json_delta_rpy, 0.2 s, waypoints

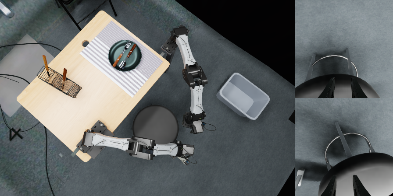R -399 -44 466, 2 21 -98, -43 88 18, 29. L -471 163 473, -23 19 -95, 13 98 17, 28. Camera -208 137 1712, 10 -12 -99, -77 -64 0

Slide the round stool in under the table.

{"right": {"position": {"x": -1.1, "y": 0.1, "z": -38.3}, "rotation": {"roll": 0.1, "pitch": 0.2, "yaw": -0.3}}, "left": {"position": {"x": 1.6, "y": 0.4, "z": -37.4}, "rotation": {"roll": 0.1, "pitch": -0.3, "yaw": 0.2}}}
